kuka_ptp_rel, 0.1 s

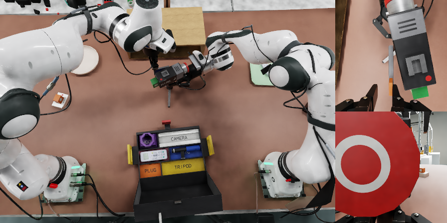R joints 17 53 13 -96 81 100 -147, 427 1 110, -45 89 -6, 89 45 0, 27. L joints -43 19 -3 -100 2 118 30, 456 76 239, 0 1 -100, -98 -21 0, 26. Camera -57 17 1048, 33 0 -94, -2 -100 0

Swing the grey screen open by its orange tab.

R: GRIP(0.3)
L: PTP_REL {A1 0.53, A2 0.98, A3 -0.37, A4 1.47, A5 0.29, A6 -0.57, A7 4.12}
L: GRIP(26.3)
